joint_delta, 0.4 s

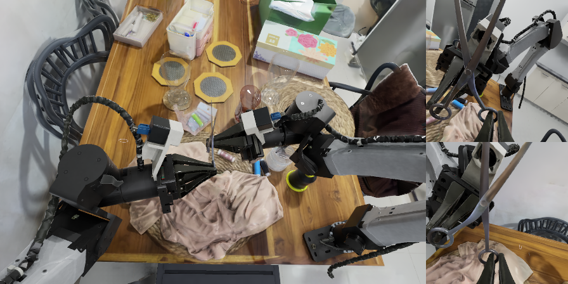R joints 30 89 33 55 -56 -10, 250 -6 210, 7 100 0, 98 -7 17, 7. L joints -33 72 28 42 60 -26, 186 19 233, -4 -100 -2, -88 3 47, 7. Camera 69 76 596, 42 -19 -89, -26 -96 9

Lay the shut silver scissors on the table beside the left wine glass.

R507497499492508498493 L515556495568517680493
